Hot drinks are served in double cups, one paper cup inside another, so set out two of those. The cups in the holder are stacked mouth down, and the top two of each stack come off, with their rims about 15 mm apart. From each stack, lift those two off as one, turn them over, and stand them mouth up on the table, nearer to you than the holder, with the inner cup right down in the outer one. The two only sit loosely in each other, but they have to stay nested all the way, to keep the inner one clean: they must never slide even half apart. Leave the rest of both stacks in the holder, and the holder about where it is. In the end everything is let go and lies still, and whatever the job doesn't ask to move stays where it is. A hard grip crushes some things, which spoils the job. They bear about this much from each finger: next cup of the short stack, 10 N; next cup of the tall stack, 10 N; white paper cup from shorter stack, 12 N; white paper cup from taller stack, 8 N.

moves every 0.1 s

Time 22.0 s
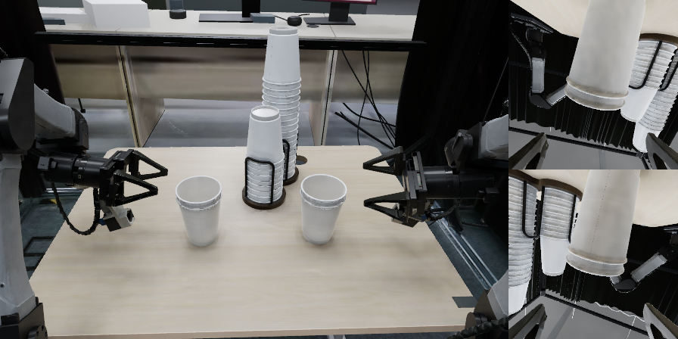C534 R550599379404517524480522405093 L458598383599516500497522598092

hold
hold
hold
hold
hold
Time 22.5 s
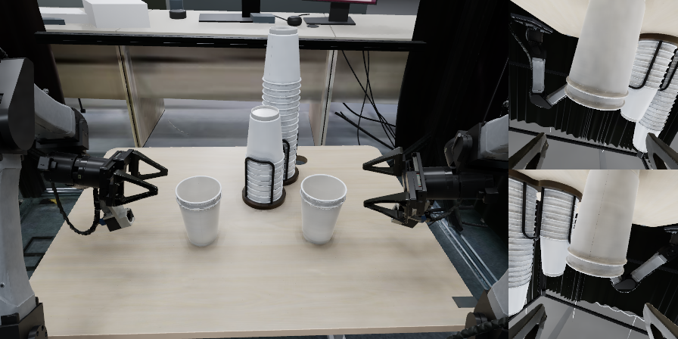C534 R550600380404517524480522404093 L458598383599516500497521598092

hold
hold
hold
hold
hold
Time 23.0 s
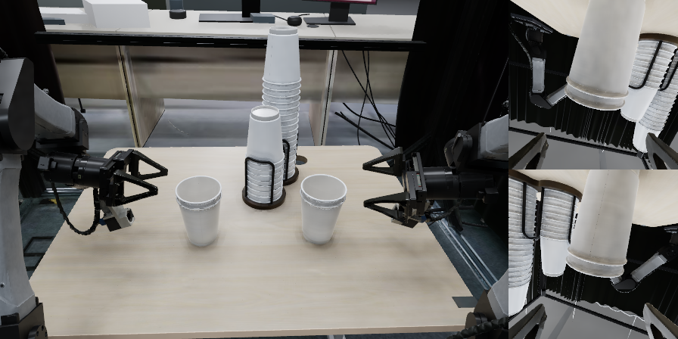C534 R550600380404517524480522404093 L458598383599516500497521598092

hold
hold
hold
hold
hold
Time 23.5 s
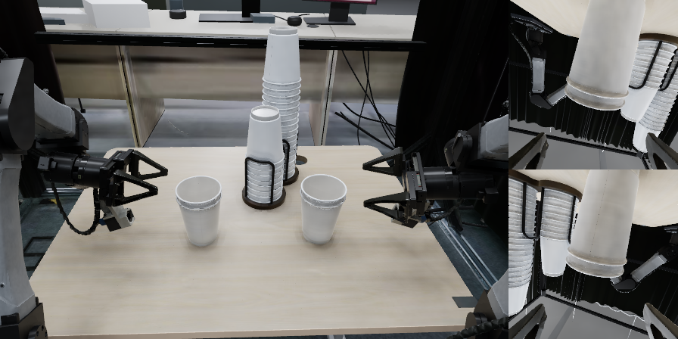C534 R550600380404517524480522404093 L458598383599517500497521598092

done
